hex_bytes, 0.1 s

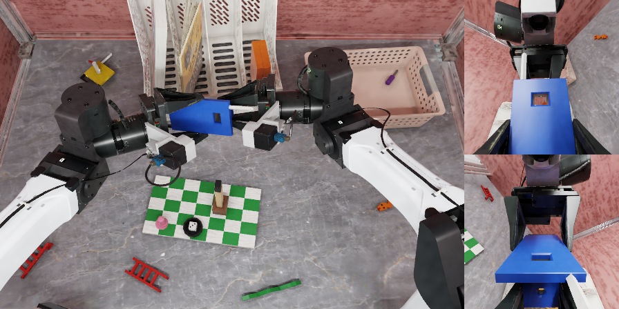R -17 584 355, -99 13 4, -9 -84 54, 32. L -62 578 337, 91 18 37, 5 84 -53, 65. Camera 847, -1 91 42, 100 1 0

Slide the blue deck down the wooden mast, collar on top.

800800800800800800FFF800800800800800800BF0
